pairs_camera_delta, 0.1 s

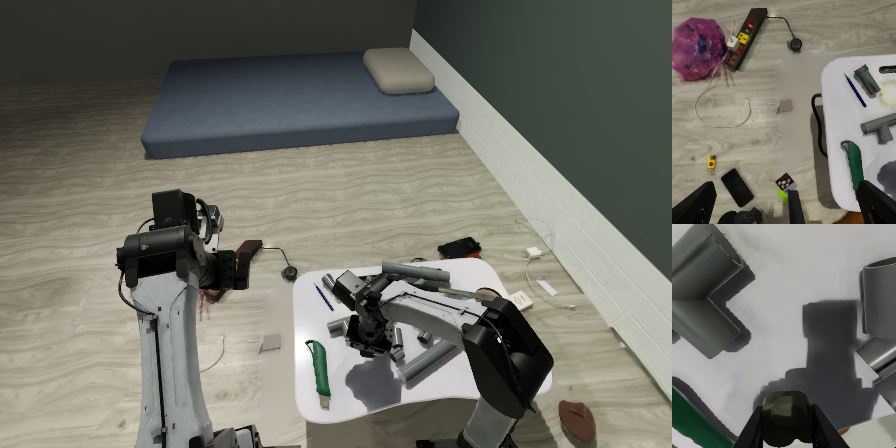R 76 303 800, -2 69 72, 96 20 -17, 32. L -225 99 637, -2 26 97, 100 -2 3, 95. Camera 847, 2 -69 -72

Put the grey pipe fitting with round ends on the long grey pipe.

R: position x=+1 y=-6 z=-7 rotation rx=+0.3 ry=-0.1 rz=+0.0 grip=-32
